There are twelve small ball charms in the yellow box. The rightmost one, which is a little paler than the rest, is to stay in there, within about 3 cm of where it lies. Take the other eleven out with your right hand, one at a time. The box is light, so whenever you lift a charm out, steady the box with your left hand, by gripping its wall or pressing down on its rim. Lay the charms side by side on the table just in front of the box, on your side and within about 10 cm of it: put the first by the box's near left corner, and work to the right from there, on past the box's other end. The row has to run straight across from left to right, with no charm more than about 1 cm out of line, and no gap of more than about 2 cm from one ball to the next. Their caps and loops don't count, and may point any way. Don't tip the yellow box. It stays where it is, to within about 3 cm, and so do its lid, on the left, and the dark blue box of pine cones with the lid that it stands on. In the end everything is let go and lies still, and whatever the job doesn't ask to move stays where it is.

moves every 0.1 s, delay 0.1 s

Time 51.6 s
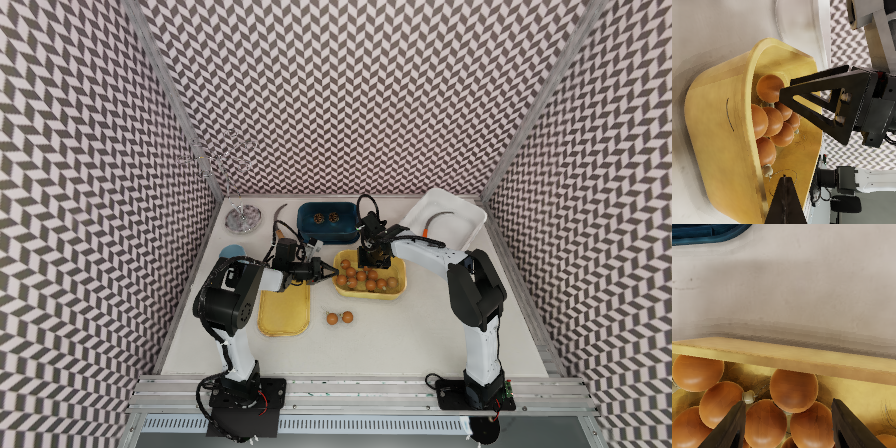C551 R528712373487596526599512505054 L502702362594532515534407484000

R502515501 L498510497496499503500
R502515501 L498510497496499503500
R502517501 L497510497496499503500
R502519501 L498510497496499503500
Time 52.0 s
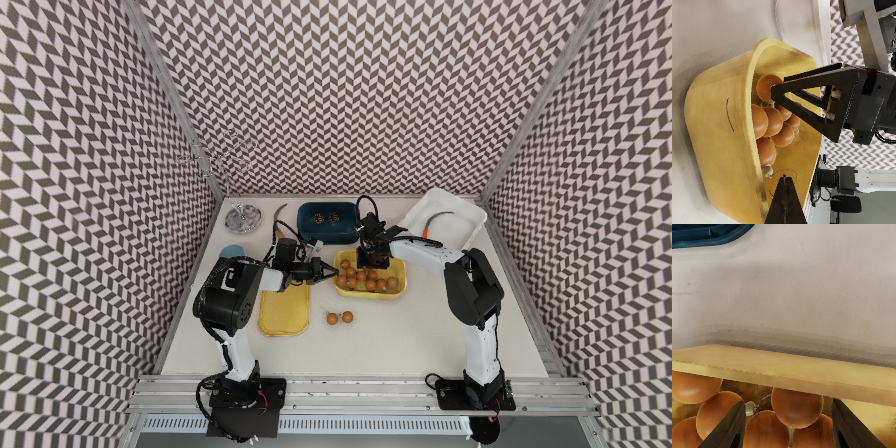C551 R528714374487595527599513505054 L502702362594532515534407484000

R502517500 L498510497496499503500
R503513499 L498510497496499503500
R503510498 L498510497496499503500
R503509498 L497510497496499503500
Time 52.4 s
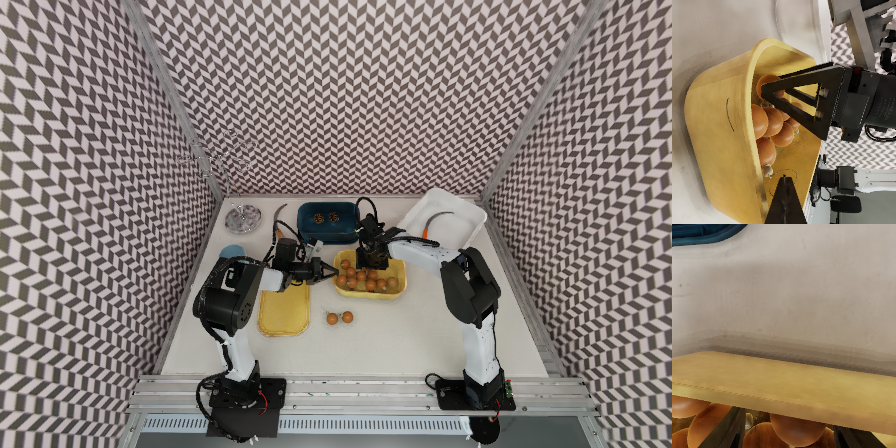C551 R527717374487595527599513505054 L502702362594532515534407484000

R503509498 L498510497496499503500
R504509498 L498510497496499503500
R503508498 L498510497496499503500
R502506499 L497510497496499503500
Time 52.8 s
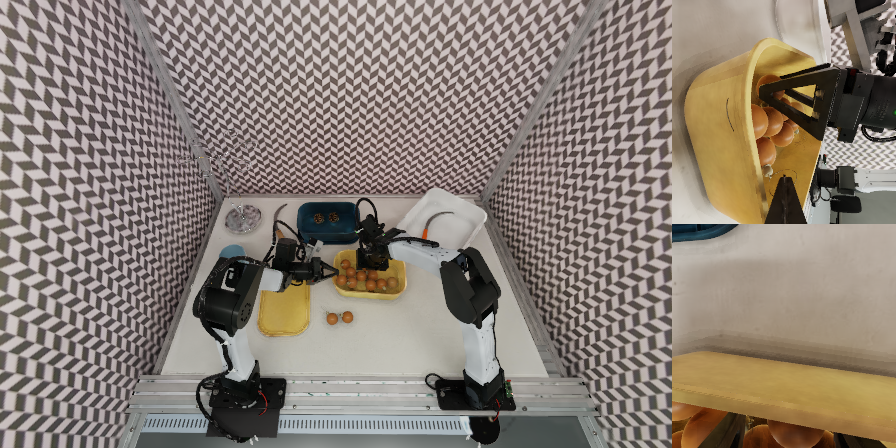C551 R528718374487596526599512505054 L502702362594532515534407484000

R500503500 L497510497496499503500
L498510497496499503500
L498510497496499503500
L497510497496499503500
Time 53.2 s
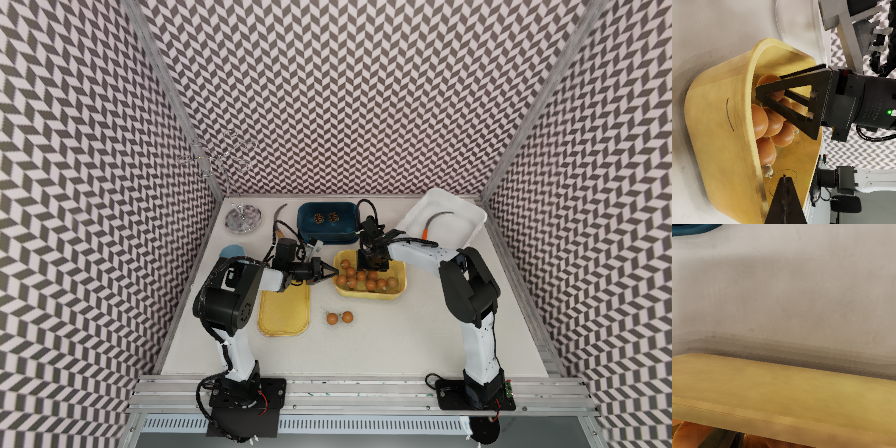C551 R528719374487596526599512505054 L502702362594532515534407484000

L498510497496499503500
L498510497496499503500
R500500499499500500495 L498510497496499503500
R500499499499500500495 L498510497496499503500
R500499499499500500491 L498510497496499503500
R500499499499500500491 L498510497496499503500
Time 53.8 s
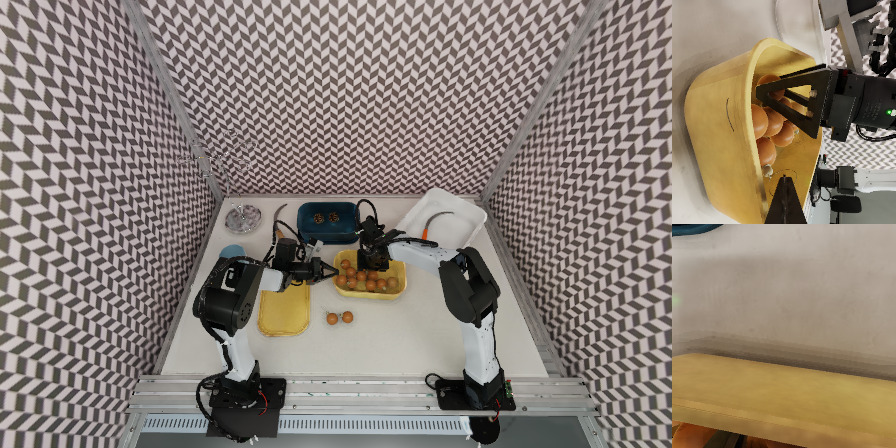C551 R528719374487596526599512505048 L502702362594532515534407484000

R500499499499500500491 L498510497496499503500
R500499500500500500491 L498510497496499503500
R500498500500500500491 L497510497496499503500
R499498501500500501491 L498510497496499503500
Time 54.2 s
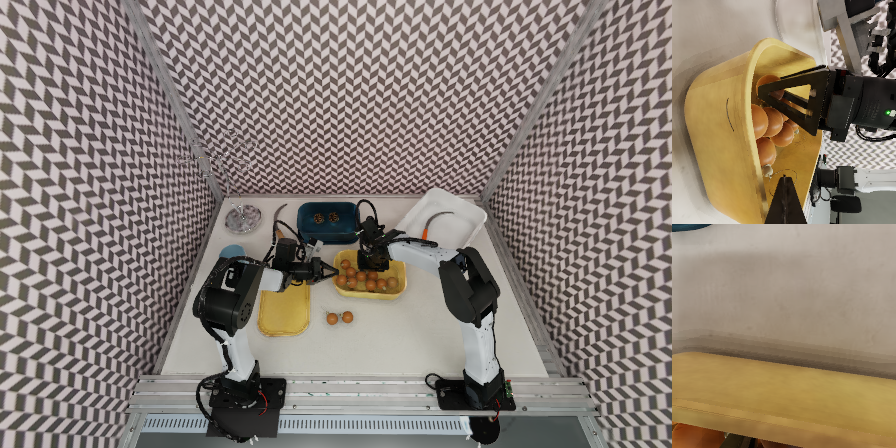C551 R528719374488596526599511505036 L502702362594532515534407484000

R499498501500500501491 L498510497496499503500
R499498501500500501495 L498510497496499503500
R499498501500500501495 L498510497496499503500
R499498501500500500495 L498510497496499503500
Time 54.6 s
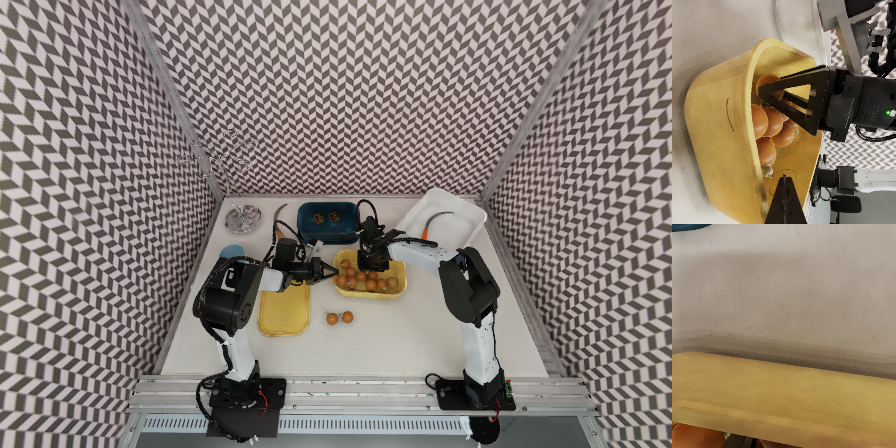C551 R528719374488596525599511505035 L502702362594532515534407484000

R499498501500500500506 L497510497496499503500
L498510497496499503500
L498510497496499503500
L498510497496499503500
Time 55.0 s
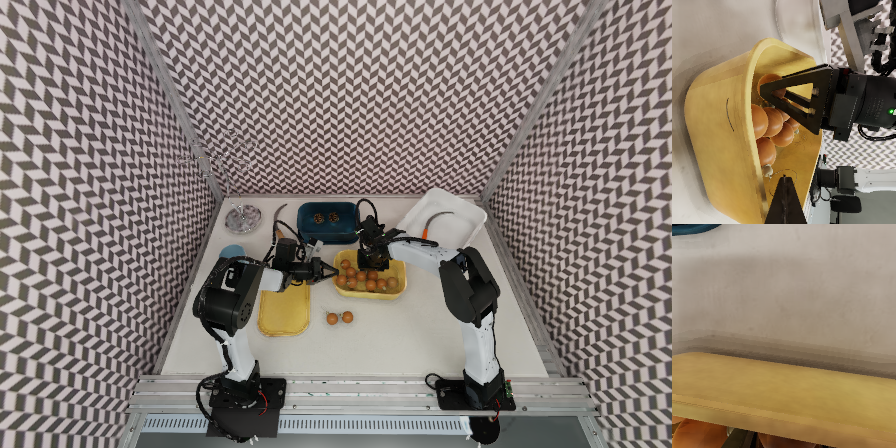C551 R528719374488596525599512505035 L502702362594532515534407484000

L498510497496499503500
R501487498 L498510497496499503500
R502472496500499500500 L497510497496499503500
R502452491501492499500 L498510497496499503500
R503434486502485499500 L498510497496499503500
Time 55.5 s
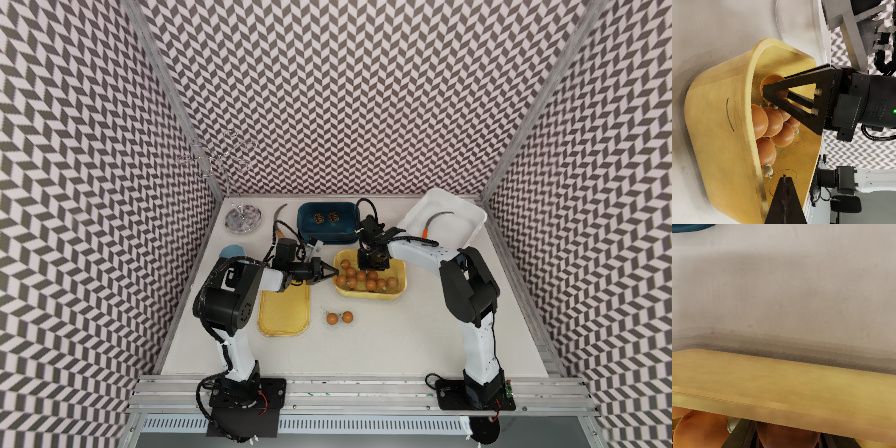C551 R529717373489596524599510505035 L502702362594532515534407484000

R502425471504479499500 L498510497496499503500
R501423459504476499500 L498510497496499503500
R499444448503477498500 L498510497496499503500
R495466443501478497500 L498510497496499503500
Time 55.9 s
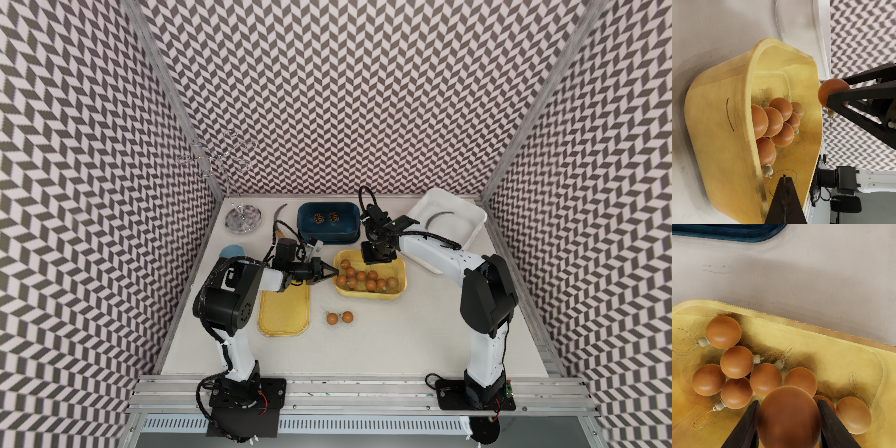C551 R530697368485596526597509522035 L502702362594532515534407484000

R495483443500480496500 L497510497496499503500
R499494458498486496500 L497510497496499503500
R499496460500487497500 L498510497496499503500
R497496459501487498500 L498510497496499503500
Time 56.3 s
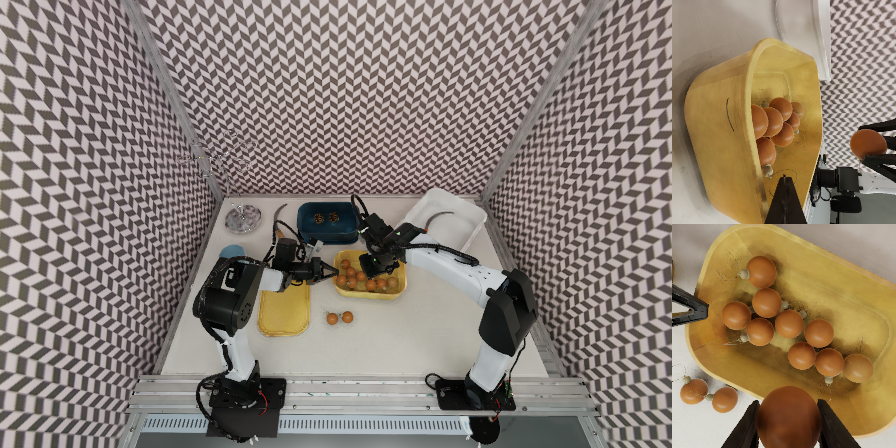C551 R527691354484596522592506540035 L502702362594532515534407484000

R496496450502485498500 L497510497496499503500
R495493463503488500500 L498510497496499503500
R496500467504488500500 L498510497496499503500
R496509468504488499500 L498510497496499503500
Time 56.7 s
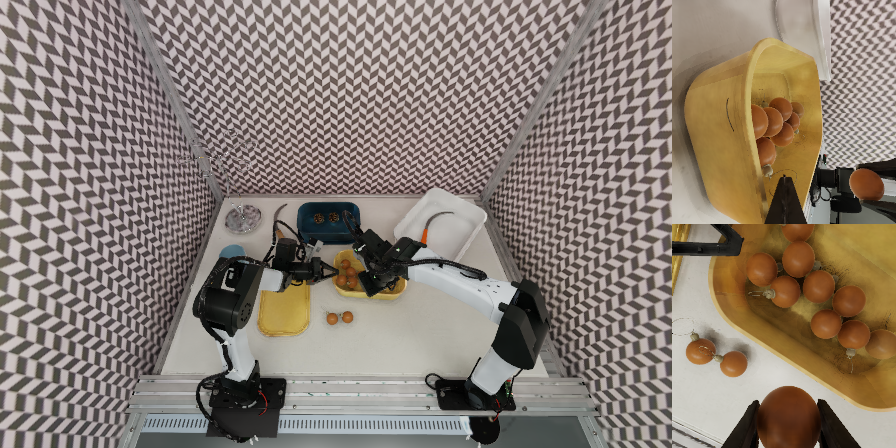C551 R526692341483597519586505552035 L502702362594532515534407484000

R494517462504485499500 L498510497496499503500
R493510472504489500500 L497510497496499503500
R493514484505489502500 L497510497496499503500
R492521493506488502500 L498510497496499503500
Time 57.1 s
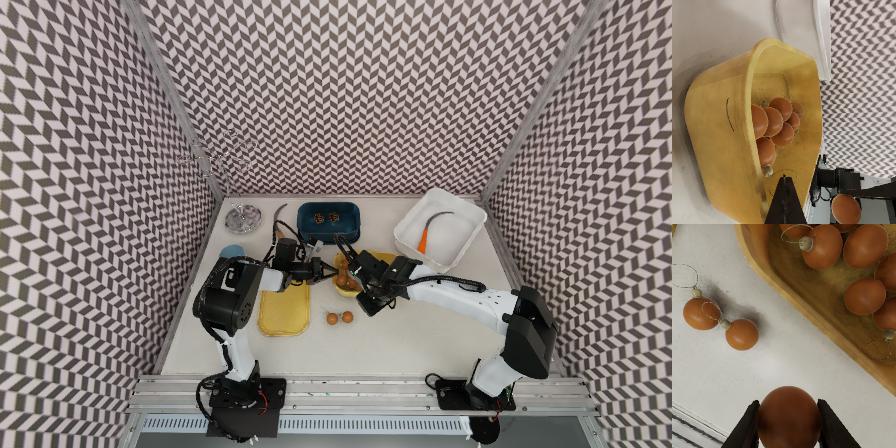C551 R525698330485598516578502562035 L502702362594532515534407484000

R492531491505486501500 L498510497496499503500
R492522493505488502500 L498510497496499503500
R490521498504490502500 L498510497496499503500
R491522501504491502500 L498510497496499503500
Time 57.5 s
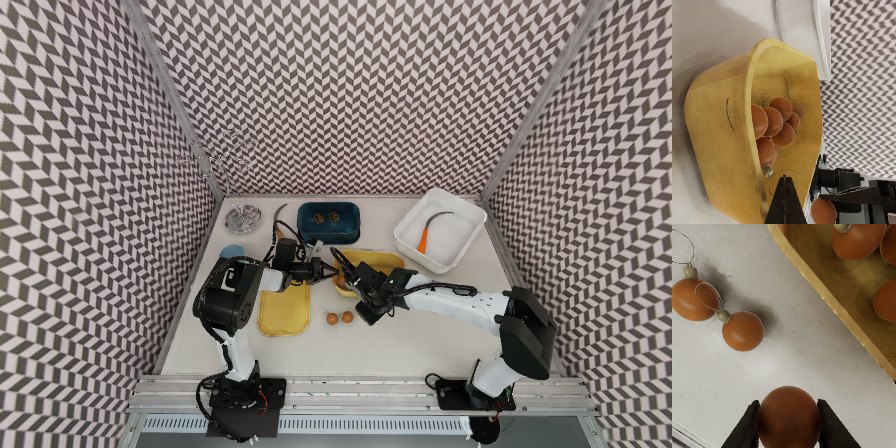C551 R524706328484597516572501570035 L502702362594532515534407484000

R492525501503491501500 L497510497496499503500
R495524499502492500500 L498510497496499503500
R495515499502494501500 L498510497496499503500
R495512499502496502500 L498510497496499503500
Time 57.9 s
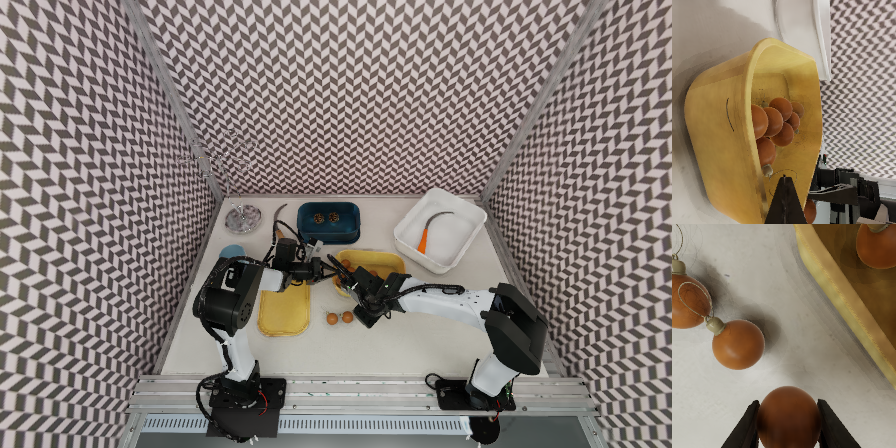C551 R523713329483597517566499575035 L502702362594532515534407484000

R497511498501497502500 L497510497496499503500
R498513498 L497510497496499503500
R499514497 L498510497496499503500
R499513498 L498510497496499503500
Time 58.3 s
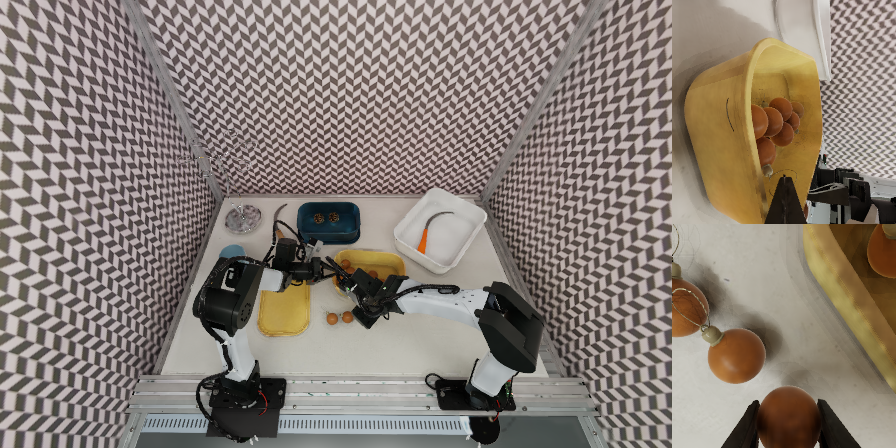C551 R522716330482597517565499576035 L502702361594532515534407484000

R500513498 L497510497496499503500
R500510497 L498510497496499503500
R500507497 L498510497496499503500
R501505497 L498510497496499503500
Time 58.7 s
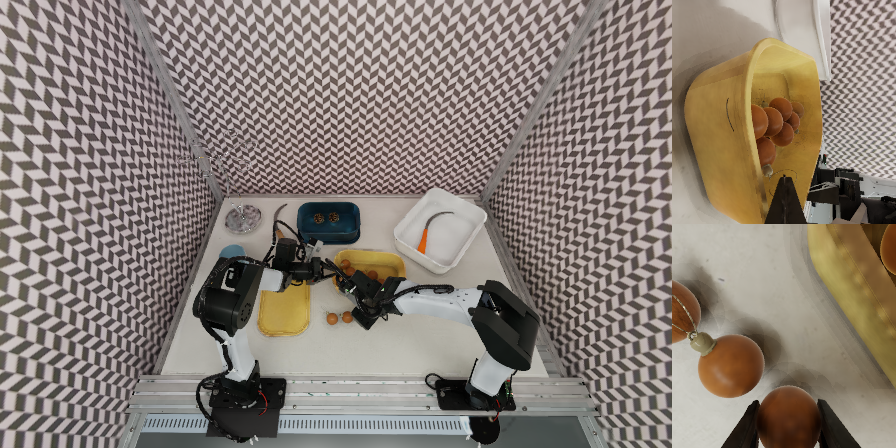C551 R521718330482597517564498577035 L502702361594532515534407484000

R501504497 L497510497496499503500
R501504496 L497510497496499503500
R502504496 L498510497496499503500
R502504496 L498510497496499503500
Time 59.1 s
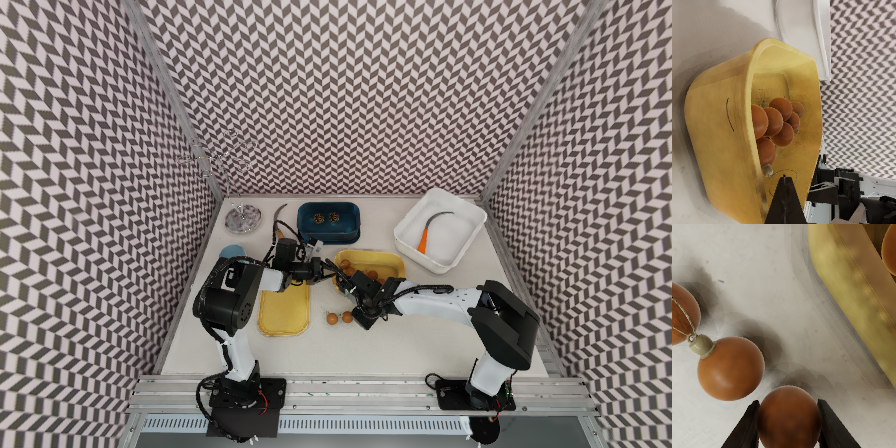C551 R521719330481597518564498577035 L502702361594532515534407484000

R500501498 L498510497496499503500
R498499499 L498510497496499503500
R498498499 L497510497496499503500
R498498499 L498510497496499503500
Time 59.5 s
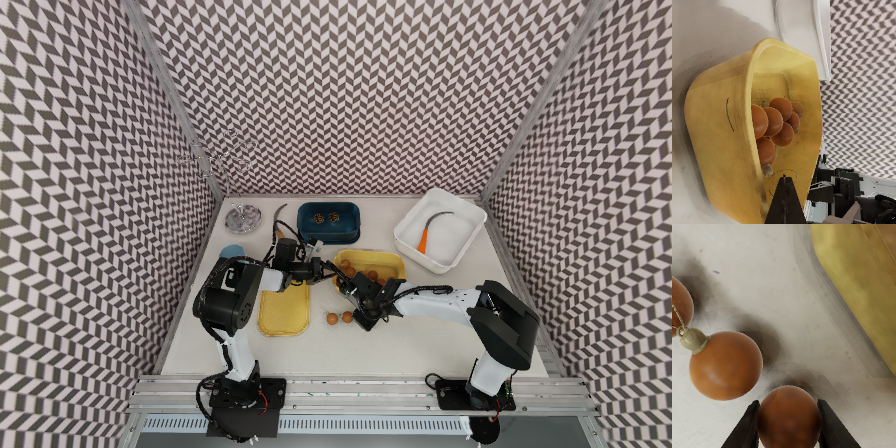C551 R522720329482597517564499577035 L502702361594532515534407484000

R499498499 L498510497496499503500
L498510497496499503500
L498510497496499503500
L498510497496499503500
L498510497496499503500
L497510497496499503500
R500498500501500500523 L497510497496499503500
R500498500501500500523 L498510497496499503500
R503485498500500500515 L498510497496499503500
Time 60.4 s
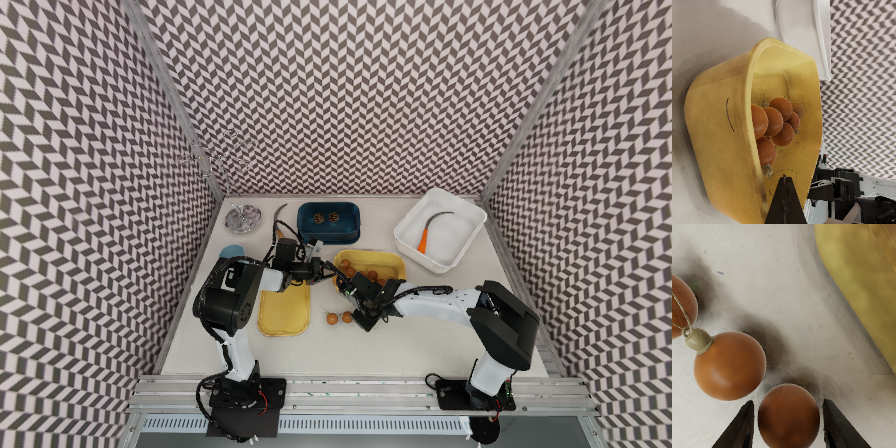C551 R522720329481597517564499577050 L502702361594532515534407484000

R507472496 L498510497496499503500
R511452496500495500500 L498510497496499503500
R512438497501489500500 L497510497496499503500
R514437515500484500500 L498510497496499503500
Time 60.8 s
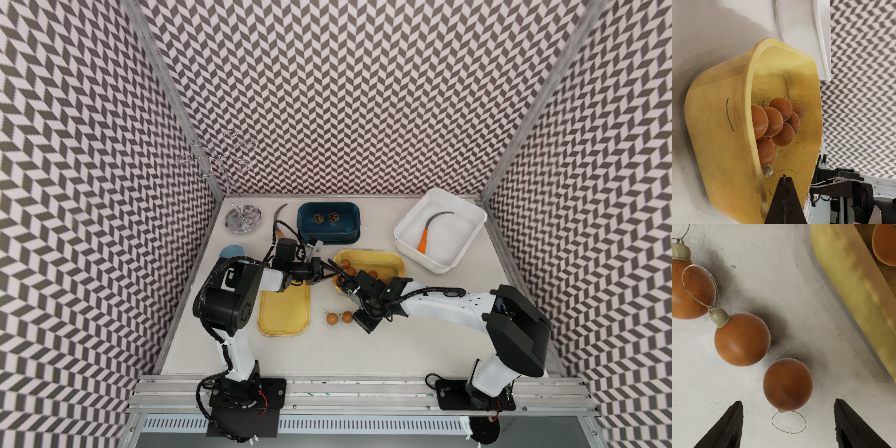C551 R523711327480596517562499579057 L502702361594532515534407484000

R519446530499481498500 L498510497496499503500
R520469540498482496500 L497510497496499503500
R517489539497481495500 L497510497496499503500
R512504535495480494500 L498510497496499503500
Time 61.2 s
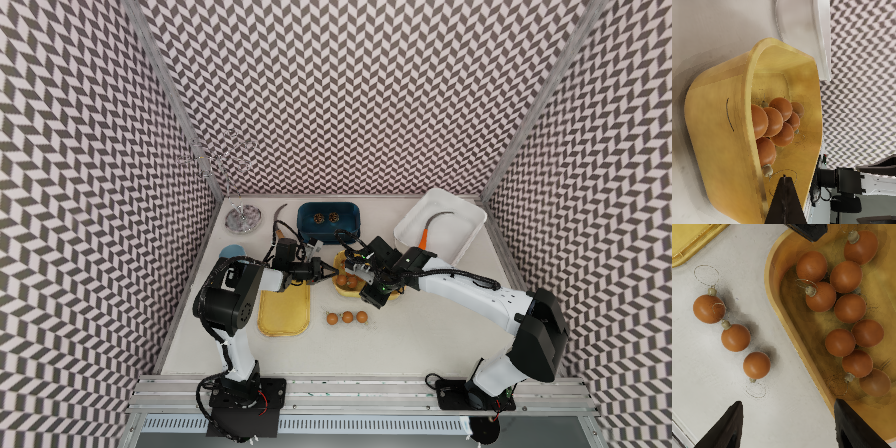C551 R526692339474595519551497586057 L502702361594532515534407484000

R508508522494484495500 L498510497496499503500
R504506525496485497500 L498510497496499503500
R504505529497486499500 L497510497496499503500
R502507535497487499500 L498510497496499503500
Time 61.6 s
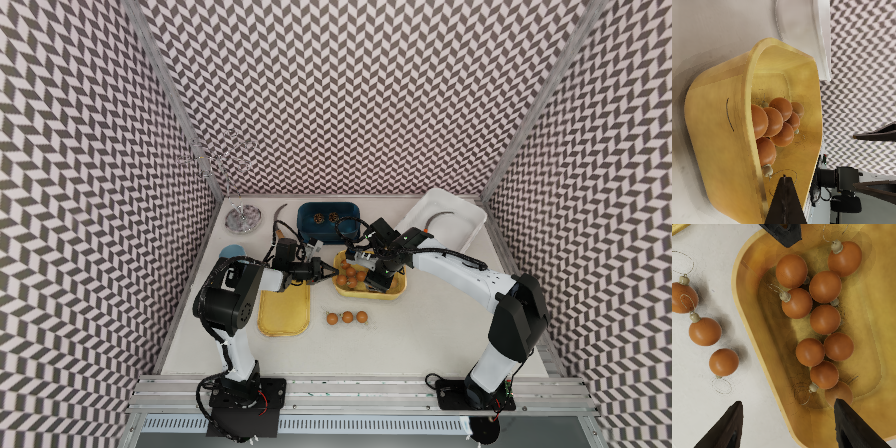C551 R528693349476596513537497593057 L502702361594532515534407484000

R503509531497489499500 L498510497496499503500
R502513522497490499500 L498510497496499503500
R500515514497490499500 L498510497496499503500
R499516511497492500500 L497510497496499503500
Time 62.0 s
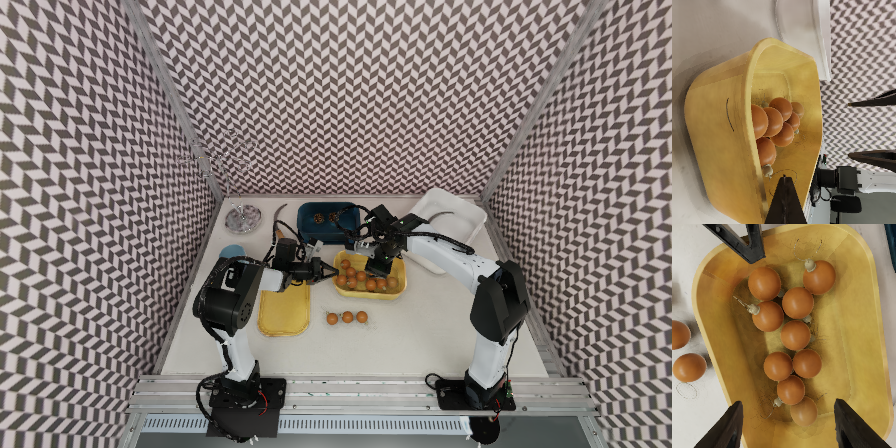C551 R529695359475596511528496596057 L502702361594532515534407484000

R499515511497493500500 L497510497496499503500
R499513511497495500500 L498510497496499503500
R499511512498496501500 L498510497496499503500
R499510511498497501500 L498510497496499503500
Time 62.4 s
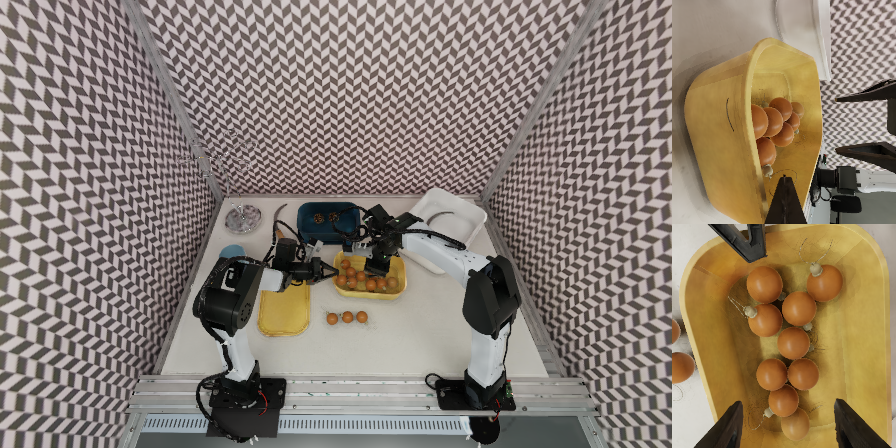C551 R528698361476597508520497598057 L502702361594532515534407484000

R500511510497497501500 L498510497496499503500
R499511512498497501500 L498510497496499503500
R499510510 L497510497496499503500
R500508507 L498510497496499503500
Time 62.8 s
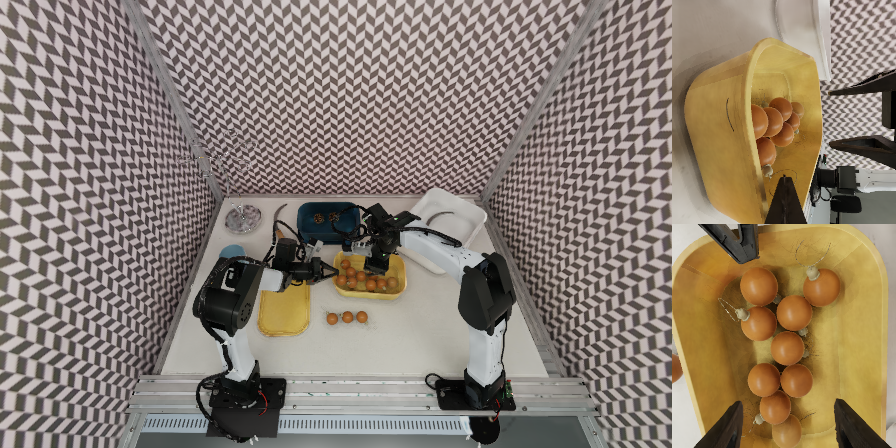C551 R528700363475597507517498599057 L502702361594532515534407484000

R500506505 L498510497496499503500
R500505505 L497510497496499503500
R500505505 L497510497496499503500
R500504505 L498510497496499503500
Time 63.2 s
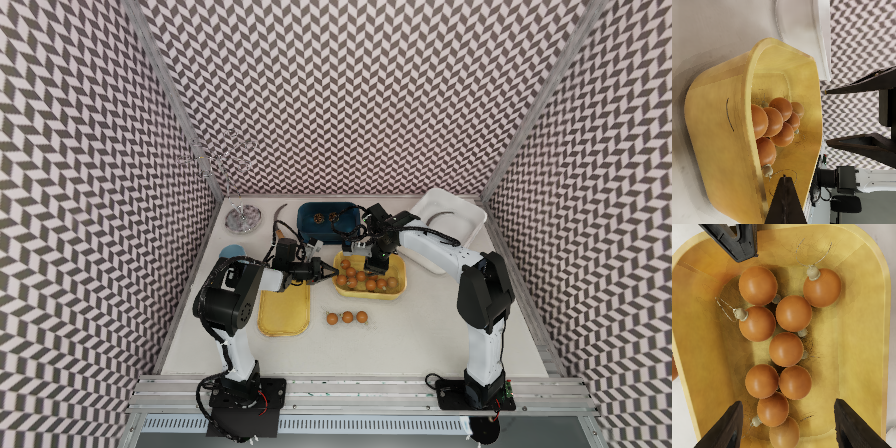C551 R527701363475597506515498599057 L502702361594532515534407484000

R500503503 L498510497496499503500
L497510497496499503500
L497510497496499503500
L498510497496499503500
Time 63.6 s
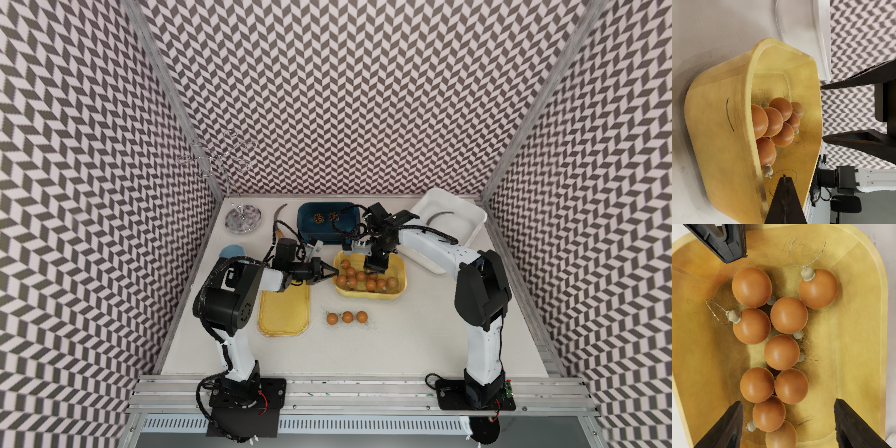C551 R527701365474597505516499599057 L502702361594532515534407484000

L498510497496499503500
L497510497496499503500
L498510497496499503500
L498510497496499503500
R498509498499500499496 L497510497496499503500
R495517497 L497510497496499503500
R492527497 L498510497496499503500
R492532498 L498510497496499503500
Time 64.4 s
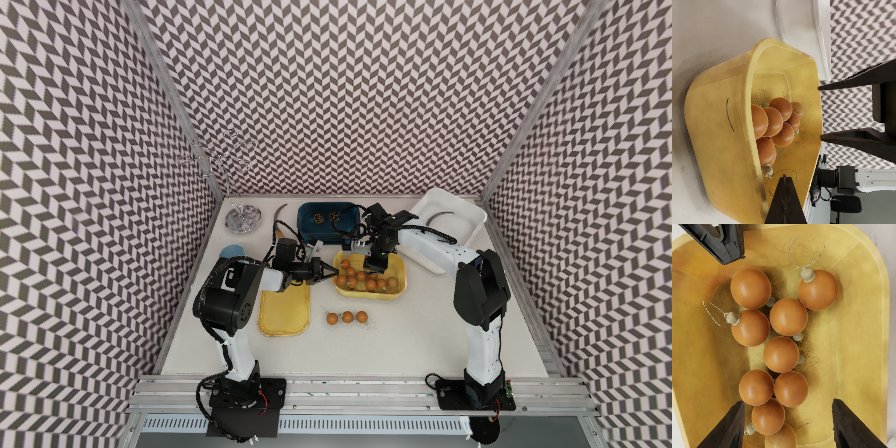C551 R527703365474596505516499599054 L502702361594532515534407484000

R492531496 L497510497496499503500
R491527496 L497510497496499503500
R491522497 L498510497496499503500
R492519497 L498510497496499503500
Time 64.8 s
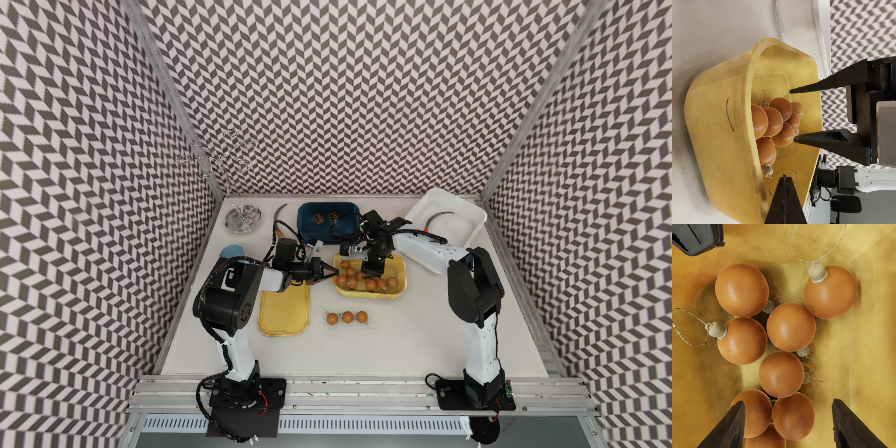C551 R525711365475597504516500599054 L502702361594532515534407484000

R494518497 L498510497496499503500
R496515495 L498510497496499503500
R497514495 L497510497496499503500
R497515494 L497510497496499503500
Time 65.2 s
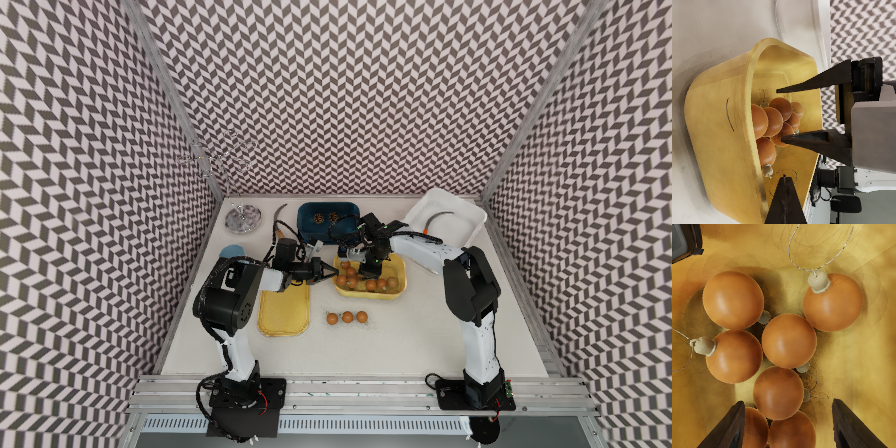C551 R524714366474596505516499599054 L502702361594532515534407484000

R496516494 L498510497496499503500
R497518494 L498510497496499503500
R497515494 L498510497496499503500
R498512494 L498510497496499503500
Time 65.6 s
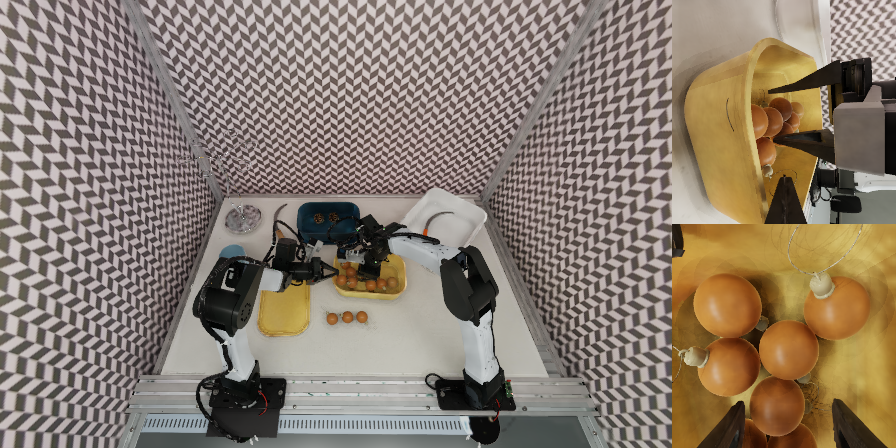C551 R523716366474596505516499599054 L502702361594532515534407484000

R499509493 L498510497496499503500
R499508493 L497510497496499503500
R500508493 L498510497496499503500
R500508492 L498510497496499503500
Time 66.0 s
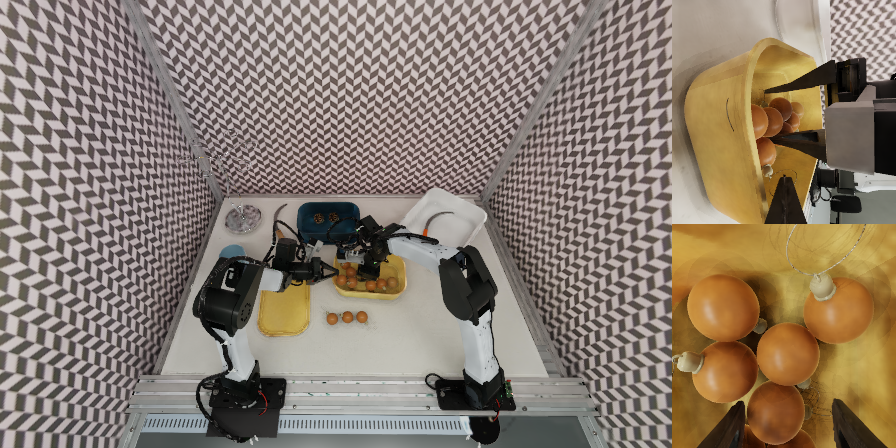C551 R523717366474596505516499599054 L502702361594532515534407484000

R500507494 L498510497496499503500
R499504497 L498510497496499503500
L497510497496499503500
L497510497496499503500
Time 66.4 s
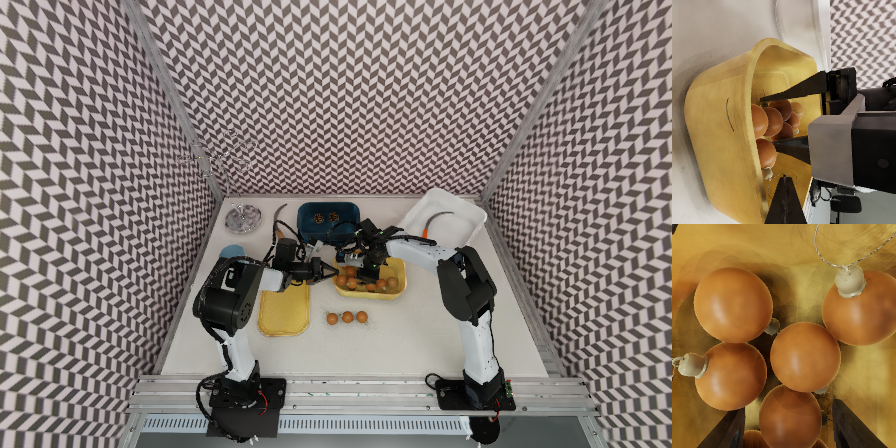C551 R523719364475597504516500599054 L502702361594532515534407484000

L498510497496499503500
L498510497496499503500
L498510497496499503500
L498510497496499503500
R500500500500500500495 L498510497496499503500
R500500500500500500495 L498510497496499503500
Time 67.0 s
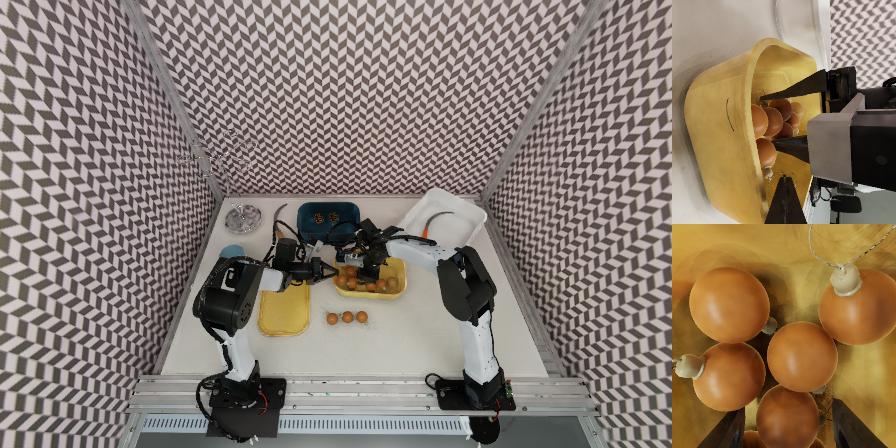C551 R523719364475597504517500599053 L502702361594532515534407484000

R500500500500500501491 L498510497496499503500
R500500500500500501491 L497510497496499503500
R499500500500500501491 L497510497496499503500
R499499500500500501491 L498510497496499503500
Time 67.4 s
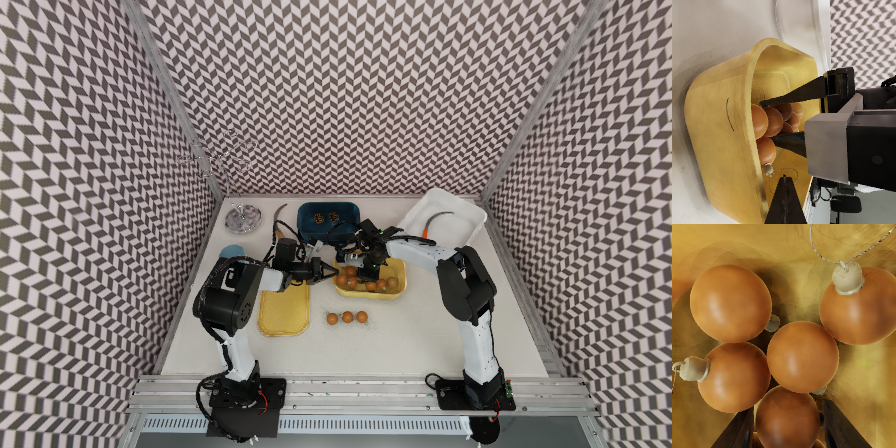C551 R523719364475597504517500599042 L502702361594532515534407484000

R499498500500500501491 L498510497496499503500
R500498500500500500491 L498510497496499503500
R500499499500500500491 L497510497496499503500
R500499499500500500495 L497510497496499503500
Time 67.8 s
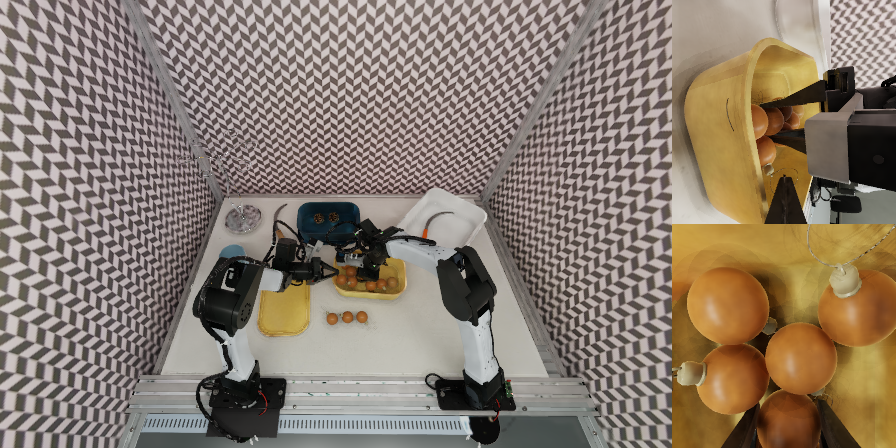C551 R523719365475597505517499599035 L502702361594532515534407484000

R500499499500500500495 L498510497496499503500
R502485499500500500495 L498510497496499503500
R504471498500500500506 L497510497496499503500
R507449498 L498510497496499503500
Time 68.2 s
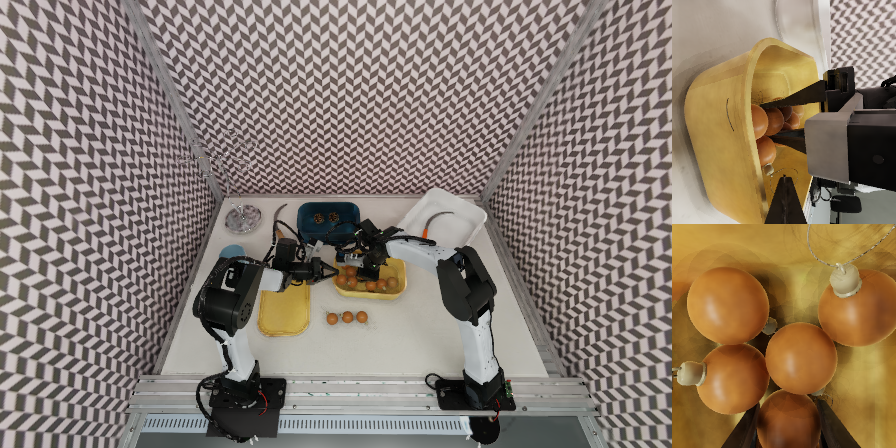C551 R523719364475597504517500599035 L502702361594532515534407484000

R508428499 L498510497496499503500
R512415492 L498510497496499503500
R519414482 L497510497496499503500
R524439465 L497510497496499503500
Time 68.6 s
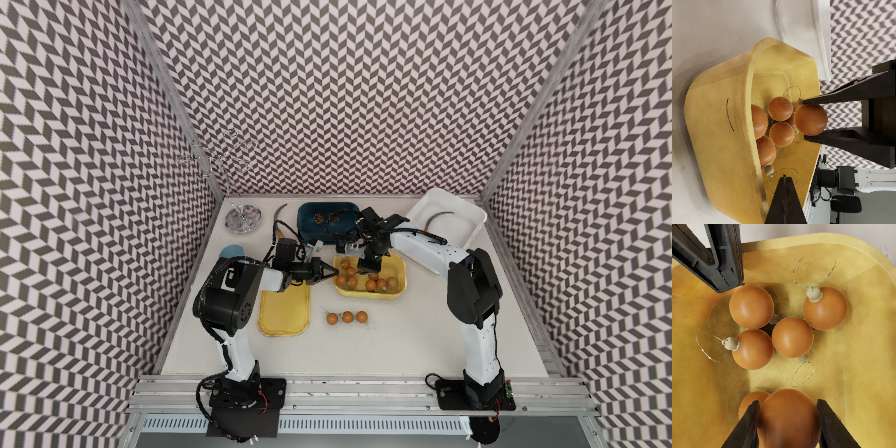C551 R523703364474596506517499599035 L502702361594532515534407484000

R525464456 L498510497496499503500
R524483450497500498500 L498510497496499503500
R516493461497500498500 L498510497496499503500
R513493465 L498510497496499503500
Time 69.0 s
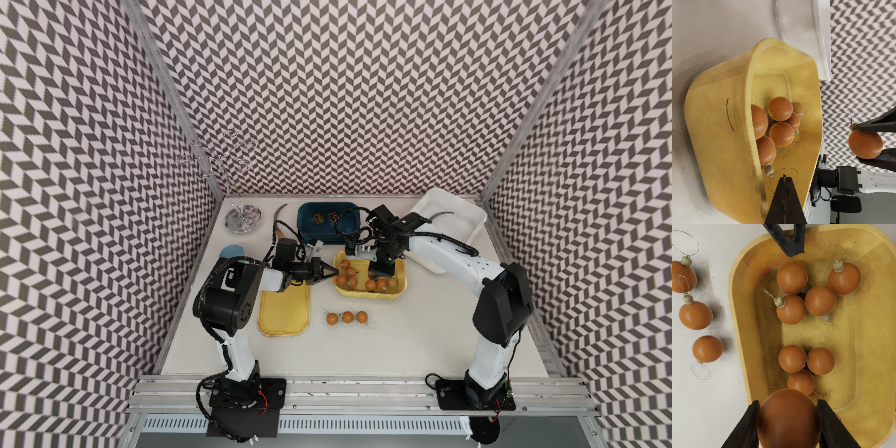C551 R530692352475597504516500599035 L502702361594532515534407484000

R512491466 L497510497496499503500
R515491459 L497510497496499503500
R511488470503501501500 L498510497496499503500
R509496474504501502500 L498510497496499503500
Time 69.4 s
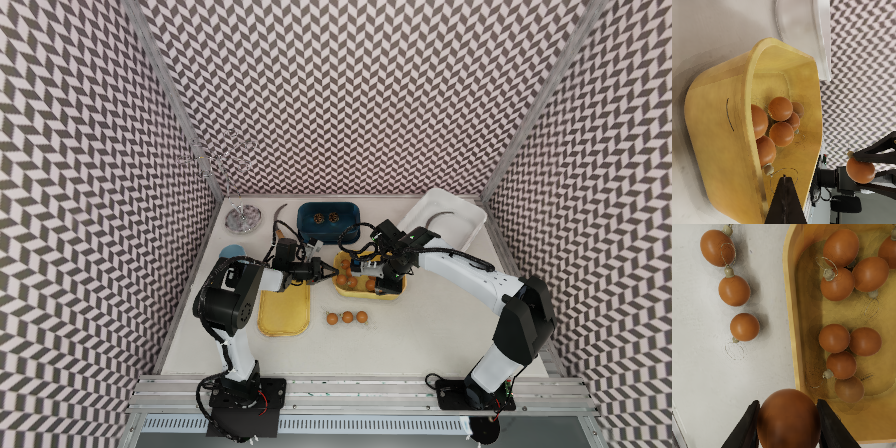C551 R533692339476597501515502599035 L502702361594532515534407484000

R509507475504502501500 L498510497496499503500
R510515470 L497510497496499503500
R504522482503501500500 L497510497496499503500
R497527497505502502500 L498510497496499503500
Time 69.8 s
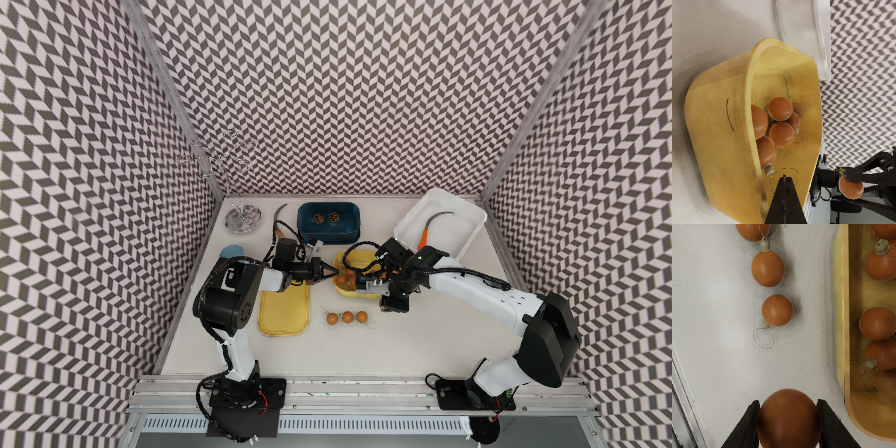C551 R536697328476597500515503599035 L502702361594532515534407484000

R494533507505502502500 L498510497496499503500
R494524508505502502500 L497510497496499503500
R493522510505501501500 L497510497496499503500
R493520510505501501500 L497510497496499503500
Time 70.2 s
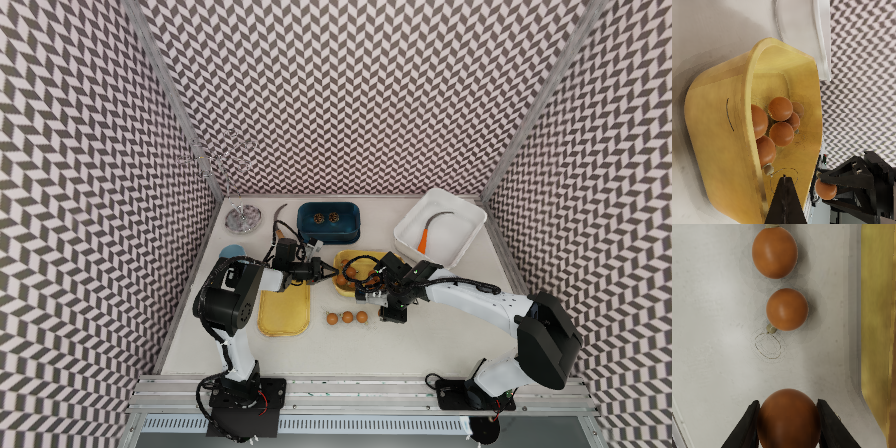C551 R536707326476597501516503599035 L502702361594532515534407484000

R494521508504501501500 L498510497496499503500
R496520506 L498510497496499503500
R497512506503501500500 L497510497496499503500
R497509506503500500500 L497510497496499503500
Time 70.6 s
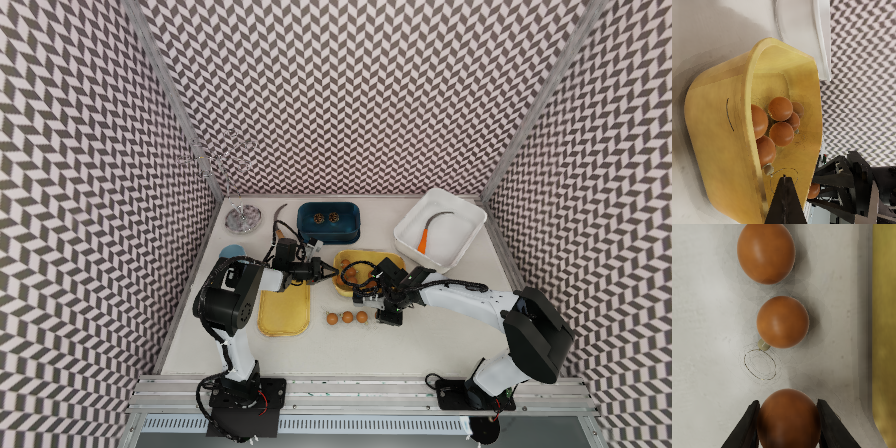C551 R535713327475597502516502599035 L502702361594532515534407484000

R498508506 L498510497496499503500
R500510504 L498510497496499503500
R501511503 L498510497496499503500
R501510503 L497510497496498503500
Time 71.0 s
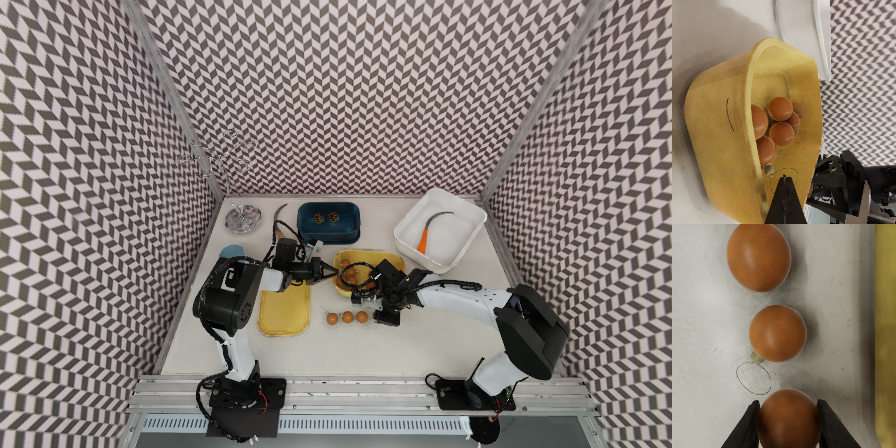C551 R534716328474596503516501599035 L502702361594532515534407484000

R500510503 L497510497496499503500
R500507503 L498510497496499503500
R501505503 L498510497496499503500
R501502503 L498510497496499503500
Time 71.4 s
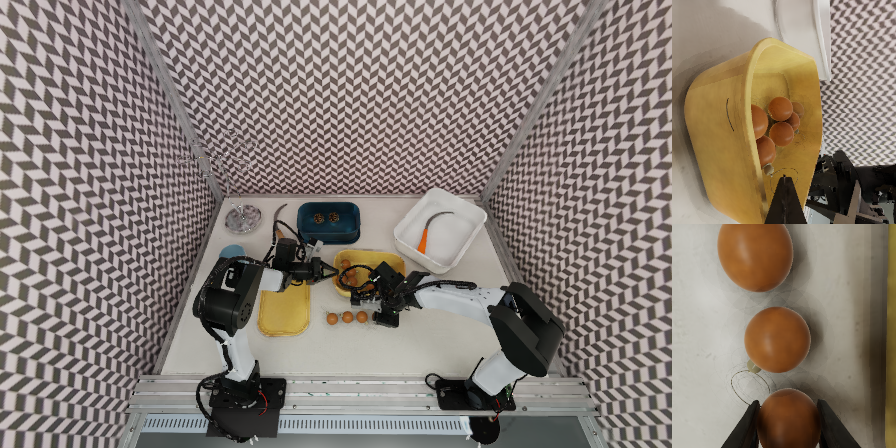C551 R533719328474596503516501599035 L502702361594532515534407484000

R502501503 L497510497496499503500
R503502502 L497510497496499503500
R503502502 L498510497496499503500
R503501501 L498510497496499503500
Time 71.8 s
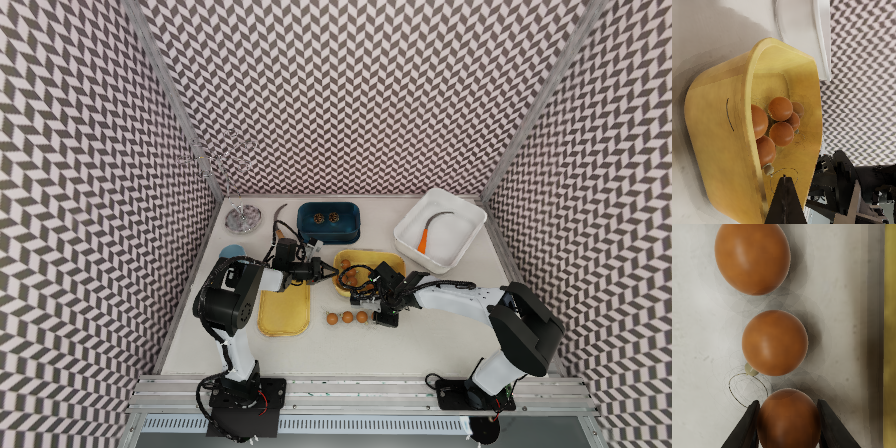C551 R533719329474596504516500599035 L502702361594532515534407484000

R502501501 L498510497496499503500
L497510497496499503500
L497510497496499503500
L498510497496499503500
